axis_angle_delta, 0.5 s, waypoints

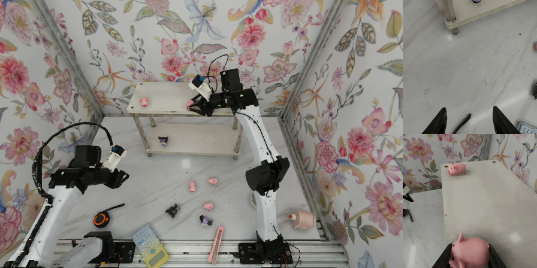R 456 -18 363, 28 87 -41, 95 -30 2, 39. L 249 267 174, 50 -25 -83, -43 -90 1, 55. Camera -125 -57 876, 64 0 -77, 0 -100 0

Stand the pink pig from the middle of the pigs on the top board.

right position: 0.8 0.3 -0.1; rotation: 0.48 -0.81 0.34 2.3; gripper: 3.5
left position: 0.0 -0.1 0.0; rotation: -0.37 -0.83 0.42 0.4; gripper: 5.5
